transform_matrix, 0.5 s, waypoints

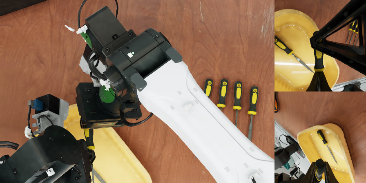R 259 109 115, -32 45 -84, 31 -78 -54, 17. L 201 98 115, 38 -37 -84, 26 -83 49, 3. Camera 144 0 756, 28 5 -96, 18 -98 0
right matrix: 0.894 0.313 -0.322 0.259 0.434 -0.783 0.446 0.109 -0.112 -0.538 -0.835 0.115; gripper: 0.017
left matrix: 0.886 0.259 0.384 0.201 0.406 -0.834 -0.374 0.098 0.223 0.488 -0.844 0.115; gripper: 0.003

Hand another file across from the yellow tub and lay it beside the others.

right matrix: 0.894 0.313 -0.321 0.258 0.435 -0.778 0.453 0.108 -0.108 -0.545 -0.831 0.116; gripper: 0.000
left matrix: 0.886 0.260 0.384 0.200 0.406 -0.835 -0.372 0.099 0.223 0.485 -0.845 0.115; gripper: 0.017
